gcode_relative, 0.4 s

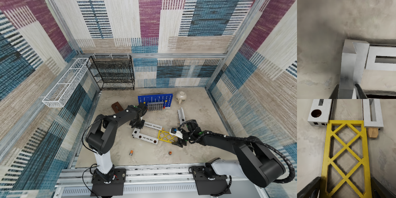R 213 -129 18, 19 64 -74, 96 -29 -1, 77. L 300 139 29, 3 2 -100, -28 -96 -2, 26. Camera -46 56 799, 63 -1 -77, -3 -100 -1

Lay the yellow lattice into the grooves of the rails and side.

T1 G91 G1 X2.6 Y3.5 Z0.1 A0.2 B-0.2 C0.4 S36.7
T2 G91 G1 X0.0 Y0.0 Z-0.6 A0.0 B0.0 C0.3 S25.9
